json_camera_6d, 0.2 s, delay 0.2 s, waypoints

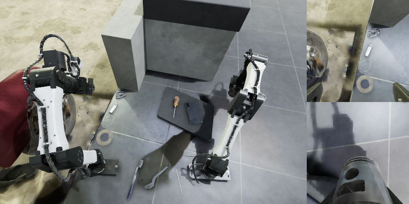R 482 -64 962, 1 53 85, 92 33 -21, 57. L -314 -64 721, 2 2 100, 100 4 -2, 94. Camera 906, -1 -52 -85
{"right": {"position": [0.482, -0.064, 0.962], "rotation": [0.391, -0.784, 0.481, 0.920, 0.329, -0.212], "gripper": 0.057}, "left": {"position": [-0.314, -0.064, 0.721], "rotation": [0.037, -0.999, 0.022, 0.999, 0.036, -0.024], "gripper": 0.094}}

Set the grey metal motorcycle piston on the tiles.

{"right": {"position": [0.485, -0.044, 0.992], "rotation": [0.389, -0.794, 0.466, 0.921, 0.330, -0.207], "gripper": 0.045}, "left": {"position": [-0.314, -0.064, 0.721], "rotation": [0.037, -0.999, 0.022, 0.999, 0.037, -0.024], "gripper": 0.094}}
